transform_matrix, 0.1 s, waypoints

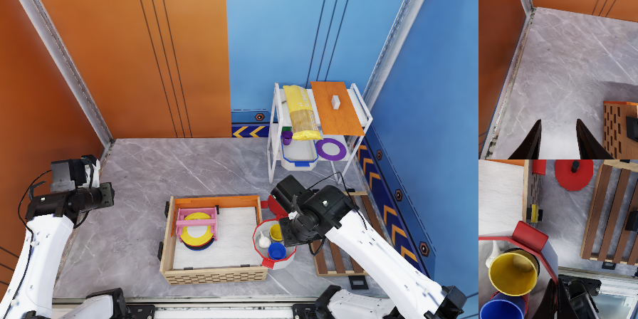R 160 -201 227, 23 1 -97, 16 -99 3, 3. L 291 357 238, 62 11 -77, 18 -98 1, 40. Camera -140 -52 891, 65 0 -76, -1 -100 -1
right matrix: 0.959 0.163 0.233 0.160 0.166 -0.986 0.007 -0.201 0.231 0.032 -0.972 0.227; gripper: 0.003
left matrix: 0.760 0.177 0.625 0.291 0.140 -0.984 0.108 0.357 0.634 0.005 -0.773 0.238; gripper: 0.040

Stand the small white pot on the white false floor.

right matrix: 0.947 0.113 0.302 0.181 0.105 -0.994 0.043 -0.157 0.305 -0.009 -0.952 0.235; gripper: 0.000
left matrix: 0.756 0.170 0.632 0.291 0.137 -0.985 0.101 0.357 0.640 0.010 -0.768 0.238
